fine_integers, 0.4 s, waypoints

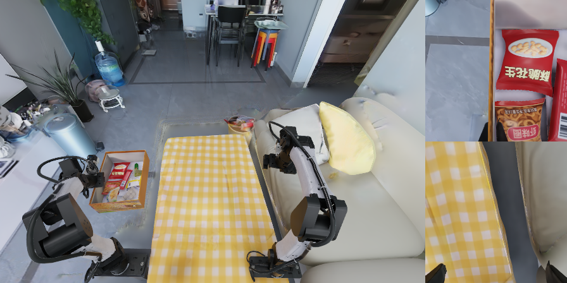R 343 -336 615, 24 0 -97, -14 -99 -3, 91. L 327 499 522, 61 13 -78, 15 -99 -4, 4. Camera -119 -42 1275, 69 -1 -72, 1 -100 2
34319,-33635,61458,-30938,2244,-3765,9073,32745,49865,52181,-28775,-1960,-9933,397

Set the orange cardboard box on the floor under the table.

34320,-33634,61463,-30937,2242,-3770,9178,32021,48855,42980,-29556,-1756,-9414,0
